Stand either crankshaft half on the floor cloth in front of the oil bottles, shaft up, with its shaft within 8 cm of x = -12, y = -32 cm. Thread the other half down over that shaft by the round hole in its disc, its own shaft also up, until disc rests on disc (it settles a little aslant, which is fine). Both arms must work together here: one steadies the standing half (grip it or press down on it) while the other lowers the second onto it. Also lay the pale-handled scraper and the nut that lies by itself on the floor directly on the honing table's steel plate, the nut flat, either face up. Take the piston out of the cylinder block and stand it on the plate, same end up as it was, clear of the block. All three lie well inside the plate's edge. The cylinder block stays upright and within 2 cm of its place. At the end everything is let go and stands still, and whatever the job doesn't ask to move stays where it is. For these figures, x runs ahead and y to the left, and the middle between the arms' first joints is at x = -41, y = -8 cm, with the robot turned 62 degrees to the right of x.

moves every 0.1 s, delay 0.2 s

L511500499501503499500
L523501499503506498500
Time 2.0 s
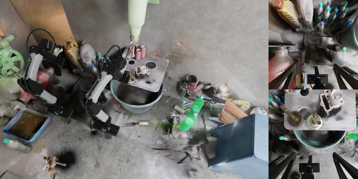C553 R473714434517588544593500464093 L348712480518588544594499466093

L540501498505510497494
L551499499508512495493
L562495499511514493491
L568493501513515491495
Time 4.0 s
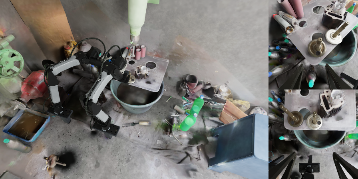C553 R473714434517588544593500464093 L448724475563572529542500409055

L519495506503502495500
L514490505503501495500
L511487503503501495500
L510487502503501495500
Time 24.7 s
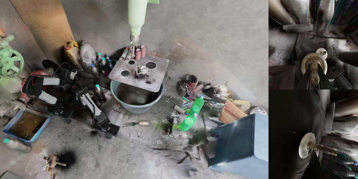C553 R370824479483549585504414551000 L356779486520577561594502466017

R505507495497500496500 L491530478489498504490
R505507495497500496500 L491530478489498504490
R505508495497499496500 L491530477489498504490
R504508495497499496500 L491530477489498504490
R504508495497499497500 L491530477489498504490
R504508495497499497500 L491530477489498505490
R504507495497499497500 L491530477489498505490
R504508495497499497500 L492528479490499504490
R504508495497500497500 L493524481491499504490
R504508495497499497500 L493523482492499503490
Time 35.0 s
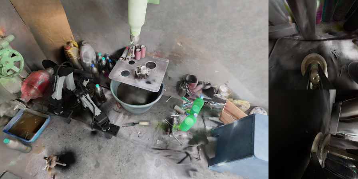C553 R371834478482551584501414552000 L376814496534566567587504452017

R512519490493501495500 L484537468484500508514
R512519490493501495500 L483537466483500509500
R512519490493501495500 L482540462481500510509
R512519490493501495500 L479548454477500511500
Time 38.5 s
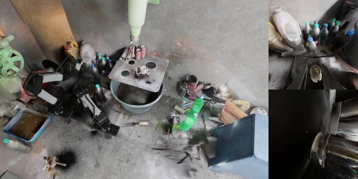C553 R371834478482551584501414552000 L378755501538554575588505452036

R512519490493501495500 L487549473480500510500
R512519490493501495500 L487549473480500510500
R512519490493501495500 L487549473480500510500
R512519490493501495500 L487549473480500510500
R512519490493501495500 L487549473480500510500
R512519490493501495500 L487549473480500510500
R512519490493501495500 L488546475481500509500
R512519490493501495500 L489538479483500508500
R512519490493501495500 L491528483487500507500
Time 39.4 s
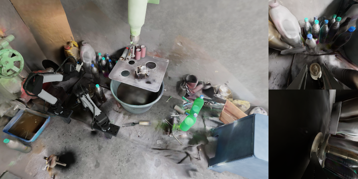C553 R371834478482551584501414552000 L377761498536560571588504452036

R512519490493501495500 L493522485489500506500
R512519490493501495500 L493520486490500505500
R512519490493501495500 L493520486490500505500
R512519490493501495500 L493519487490500505500
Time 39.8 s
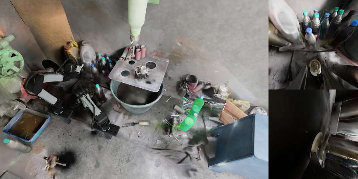C553 R371834478482551584501414552000 L376763497535562570588504452036

R512519490493501495500 L493519487490500505500
R509503485495501496500 L493519487490500505500
R507488481497501497500 L493519487490500505500
R506473473495504500514 L494519487491500505500
R503458472495507504505 L494517488491500504500
R494433473496514516500 L494516489492500504500
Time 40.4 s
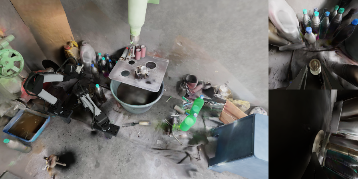C553 R377835469487559579497420559005 L376763496535563569588504452036

R492415474497521525500 L495516489492500504500
R498412470494526529507 L495515489492500504500
R505419465491529530508 L494515489492500504500
R516431462488530528507 L495515489492500504500
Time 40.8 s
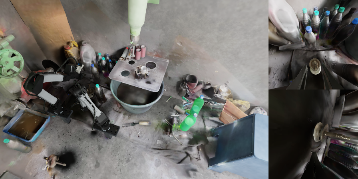C553 R376813458488563577521426564004 L376764496535564569588504452036

R526440460485530526500 L495515490492500504500
R537446462483529524500 L495515490493500504500
R544449463482529524500 L495514490493500504500
R552451465485528520507 L495514490493500504500
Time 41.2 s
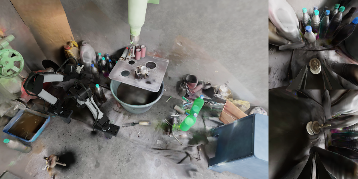C553 R381794449490569572551441563008 L376764496535564569588504452036

R561453467487528516507 L495514490493500503500
R568455469490528510507 L495514490493500503500
R573457470491527507500 L495514490493500503500
R576459473492527504505 L495514490493500504500
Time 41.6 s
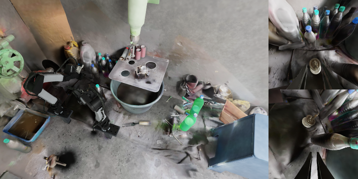C553 R401775440497575566579462547016 L376764496535564569588504452036

R577458476494526503500 L495514490493500504500
R576454480495526503505 L495513491493500503500
R576453481496525504500 L496512491494500503500
R571457480497522504505 L496511492494500503500
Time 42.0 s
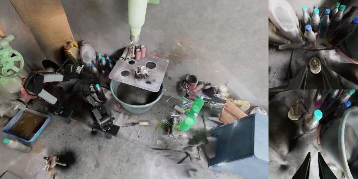C553 R423764435512578561591466525021 L376764496534565568587504452036

R565462479497518503500 L496511492494500503500
R557468477497514503500 L496511492494500503500
R554470478499512503500 L496511492494500503500
R550473477500510503505 L496510493495500503500
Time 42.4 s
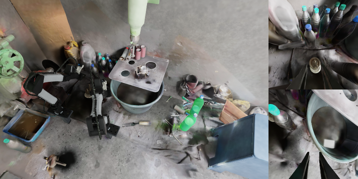C553 R452752428528583549596472493026 L376765496534565568587504452036

R548475477502509502505 L496510493495500503500
R546479476504508500505 L497510493495500503500
R545482475506508497500 L497510493495500502500
R544489471507508495505 L497510493495500502500
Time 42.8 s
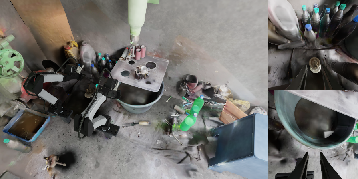C553 R469748419534585541593475474031 L376765495534565567587504452036

R544493470508508494500 L497510493495500502500
R544502465508510493505 L496510493495500503500
R544510462508511492500 L496510493495500503500
R544520458508513490505 L497510493495500502500
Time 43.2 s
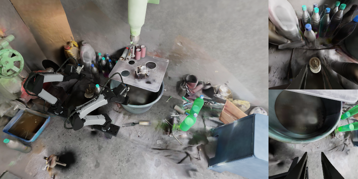C553 R485749404542584534585476454037 L376765495534566567587504452036

R547526456508514488500 L497509494495500502500
R549531460507515486505 L497508494496500502500
R552532465506515485500 L497508494496500502500
R552534477508516486505 L497508495496500502500
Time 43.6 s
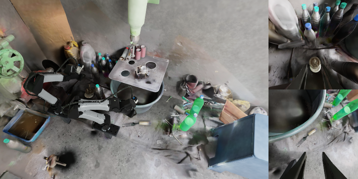C553 R497767384548584525569482430043 L375765495534566567587504452036

R553535484511518488500 L497508495496500502500
R549539499515522492500 L497508495496500502500
R548539510518525493500 L497507495496500502500
R542538523520528494506 L497507495496500502500
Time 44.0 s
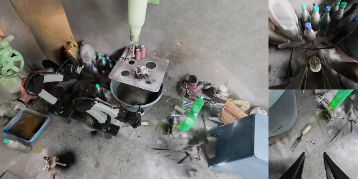C553 R504789379545586523555494416047 L375766495534567567587504452036

R539536531521529495506 L497506495497500502500
R537533535521531495506 L498505496
R538533536521533496500 L498504497
R536527532518528494500 L498504497
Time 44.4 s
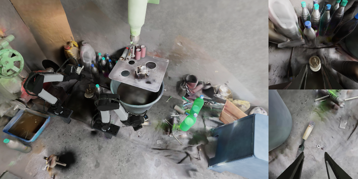C553 R506808387541587526535512407053 L375766494533567566587504452036

R537521529514523491500 L498504497
R539509523510516487500 L498504497
R535504519507510486500 L498505497
R529495512505506487500 L499504497
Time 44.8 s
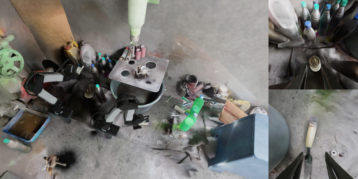C553 R507824395540587527512524404055 L375766494533568566587504452036

R525489508503504488500 L499503498
R522485507502503489500 L499502498
R519485507502501491500 L499502498
R516487506501501492500 L499502499
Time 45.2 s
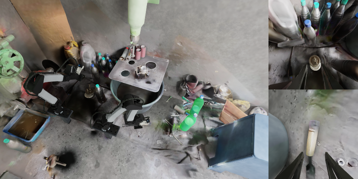C553 R511826397546584527509526404055 L375767494533568565587504451036

R515488506501500493500 L499502499
R515488506501500493500 L499502499
R514488506501500493500 L500502499
R514488506501500493500 L500502499
R514488506501500493500
R514489506501500493500
R513489505501500493500
R512489505501500494500
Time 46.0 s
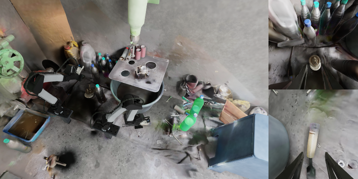C553 R512826397548584527509526404055 L375767494533569565587504451036

R511490504501500495500
R510491504500500495500
R510491504500500495500
R510491504501500495500
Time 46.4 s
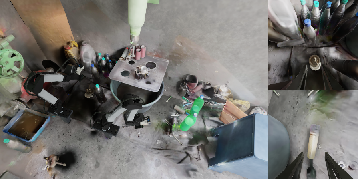C553 R512825397548583527509526404055 L375767494533569565587504451036

R510491503501500495500
R510491503501500495500
R510491503501500496500
R509492503501500496500
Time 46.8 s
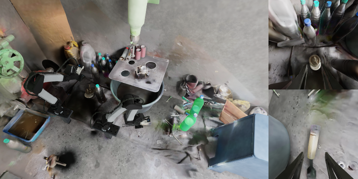C553 R513825397549583527509526404055 L375767494533569564587504451036

R509492503501500496500
R509492503501500496500
R509492503501500496500
R509492503501500496500
R509500506501501496500
R508508508500503496500
R505515509500502497500
R499521506
R499520503
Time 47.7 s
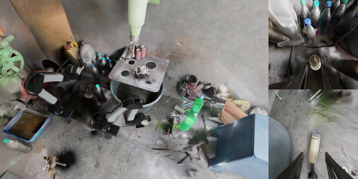C553 R515827400551581528510527404055 L375767494533569564587504451036

R501518503
R501514504
R500511503
R500506501
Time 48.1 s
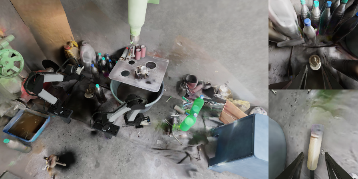C553 R514833401551582527509527404055 L375767494533569564587504451036

R500503500
R499501500500501500460
R498502500499501500460
R498502499499501500463
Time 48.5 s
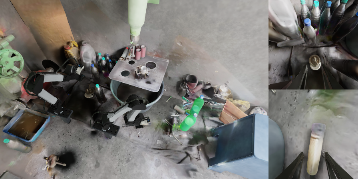C553 R514834401552581527509527404037 L375767494533569564587504451036

R498502500499500500470
R498502499499500501470
R498502499499500500470
R498502499
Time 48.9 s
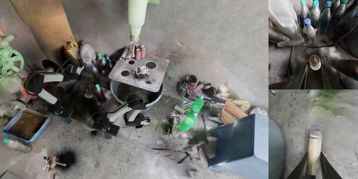C553 R514834401553581527508527404031 L375767494533569564587504451036

R498502499
R498502499
R498502499
R498502499
R498502499
R498502499
R498502499
R498502499
R498502499
R498502499
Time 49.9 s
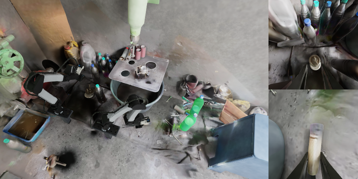C553 R514834401553580527508527404030 L375767494533569564587504451036

R498502499
R498502499
R504489495500500500490
R510475491501500498490
R515460486501499497490
R523447485502499495490
R524440487503498494490
R521438488503497494490
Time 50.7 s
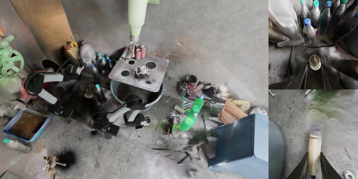C553 R516827396554581524506525403030 L375767494533569564587504451036

R512435485503496497490
R508431483502496498490
R506425482502496499490
R505423484502496500490
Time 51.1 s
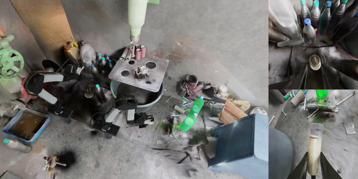C553 R525803390562575524507525404030 L375767494533569564587504451036

R500422489503496500490
R493421494503496501490
R477424505503494503490
R467425513502492504490
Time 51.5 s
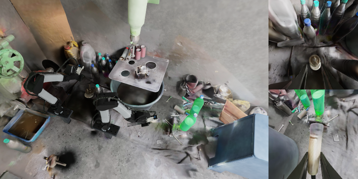C553 R528781385565572524509525404030 L375767494533569564587504451036

R455431523501488505490
R447436531500485506490
R439444538500483507490
R435449540499483508490
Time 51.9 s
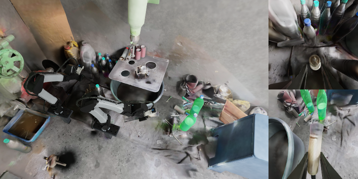C553 R517756391561573530518524405030 L375767494533569564587504451036

R434454542499484507490
R434456543498486506490
R438460543499488505490
R442461542499491504490
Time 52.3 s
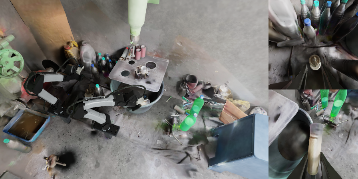C553 R501744406550577539536522410030 L375767494533569564587504451036

R450465542499495503490
R455467542500498502490
R460472546500502501490
R463474550501504501490
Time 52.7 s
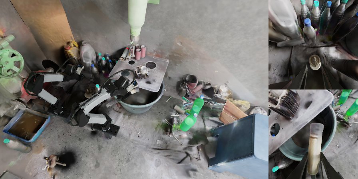C553 R482735425538581545553521418030 L375767494533569564587504451036

R466476555502506501490
R470476558503507500490
R473479560503507500490
R474480562504506500490
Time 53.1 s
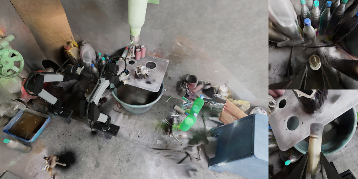C553 R467732446533584543558517420030 L375767494533569564587504451036

R478482566504505501490
R480483568503503501490
R489483569504502500490
R497485568504502499490
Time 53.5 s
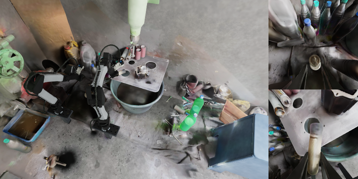C553 R457731475532585542559517421030 L375767494533569564587504451036

R522487558505503497490
R544488551507504495490
R563490533507503493490
R577488521508503492490
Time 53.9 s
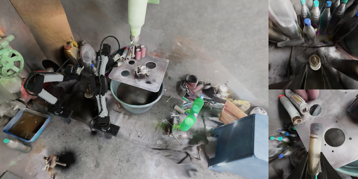C553 R461734497533584543558518421030 L375767494533569564587504451036

R570487517509501492490
R557485520510499493490
R541491526510497495490
R531497530509496497490
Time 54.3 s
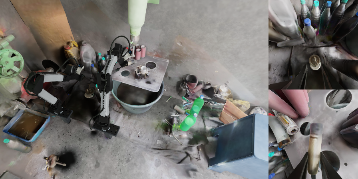C553 R483737499541581542555515418030 L375767494533569564587504451036

R522501526508496499490
R516501522508497499490
R511497514508498499490
R510495510508499498490
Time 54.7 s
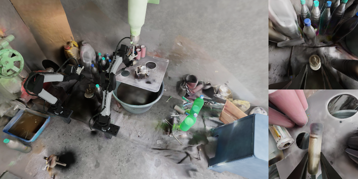C553 R489745506539581544558516420030 L375767494533569564587504451036

R510499507507500498490
R510501504506500498490
R509501501504501498490
R508501499
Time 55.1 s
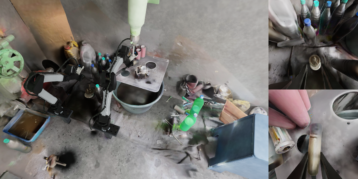C553 R489746509540578549559519421030 L375767494533569564587504451036

R508501498
R507501497
R507501496
R507501496
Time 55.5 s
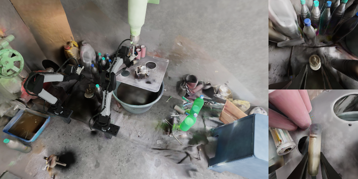C553 R490746510540576550559521422030 L375767494533569564587504451036

R507501496
R507501496
R507501496
R507501496
R507499497500501500521
R508496497501501499521
R506487495500501500519
R502477494
R496464489500500499500
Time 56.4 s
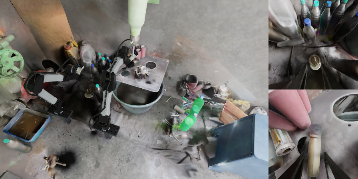C553 R491746509541576550558520421049 L375767494533569564587504451036

R492457485499499499500
R482465471495496492500
R473468461492493485500
R461472450490489478500
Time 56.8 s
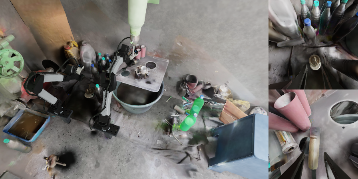C553 R489741505542578547560515421049 L375767494533569564587504451036

R459465451492487473500
R471463447495487470500
R483465444495487468500
R499471438497490474500
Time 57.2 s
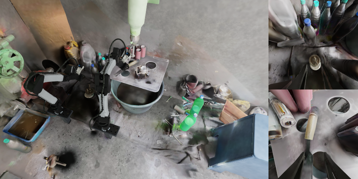C553 R475740490550575542572491431049 L375767494533569564587504451036

R508473436499493481500
R515475434503496492500
R519478432505499500500
R525484430506500506500
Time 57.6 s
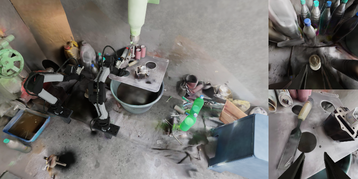C553 R473738469559568543575472440049 L375767494533569564587504451036

R523491430505499510500
R520499431503497512500
R516504432502495513500
R512510436502493514500
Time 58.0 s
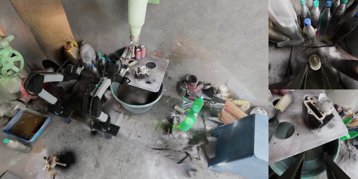C553 R485735444559570542572479434049 L375767494533569564587504451036

R509513440502492514500
R505516448503491513500
R502518454504491511500
R501522456506493509496
